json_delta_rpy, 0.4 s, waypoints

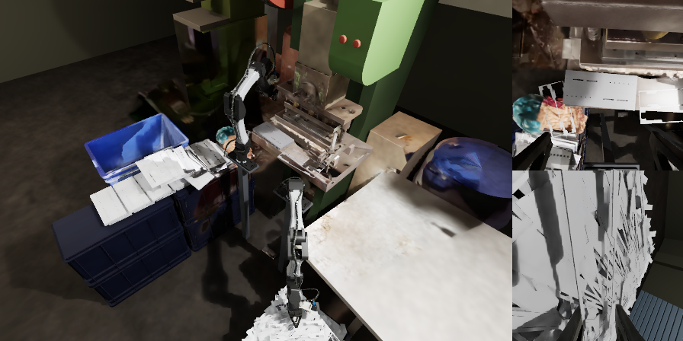R -358 -566 -365, -45 -58 -68, -45 -51 73, 30. L 276 248 318, 47 0 -88, 1 -100 1, 93. Camera -800 -731 1170, 49 50 -71, 71 -70 0

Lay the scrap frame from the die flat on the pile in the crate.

{"right": {"position": {"x": 14.0, "y": 13.0, "z": -5.7}, "rotation": {"roll": 10.0, "pitch": -10.0, "yaw": -0.9}}, "left": {"position": {"x": 0.0, "y": 0.0, "z": 0.1}}}
